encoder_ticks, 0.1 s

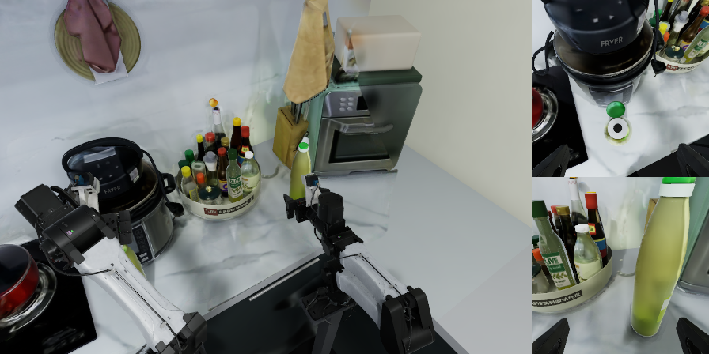R joints -3 23 9 5 1 0, 270 -268 184, 98 -7 -17, -7 -100 -1, 94. L joints 28 61 96 -87 31 33, 213 266 373, 71 -19 -68, -26 -96 0, 94. Camera -370 167 973, 65 -32 -68, -44 -90 0
2011,2315,2148,2101,2054,2049,94,2370,2745,3145,1058,2397,2419,94

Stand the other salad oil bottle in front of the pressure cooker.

1958,2414,2126,2231,2034,2046,94,2370,2745,3145,1058,2397,2419,94
